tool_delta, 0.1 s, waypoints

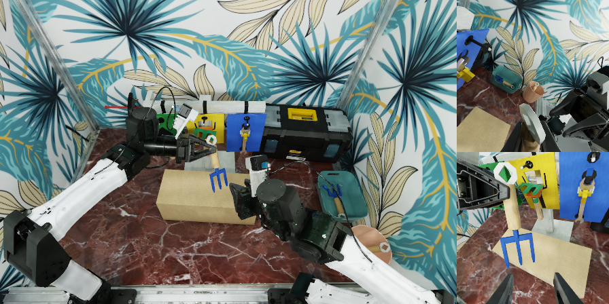R 41 554 330, -47 42 77, 88 23 41, 44. L -36 518 422, 99 11 3, 9 -58 -81, 20. Camera 896, 1 78 62, 100 -2 0

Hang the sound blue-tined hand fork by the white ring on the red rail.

R499501500501500500501 L554550431499514540480
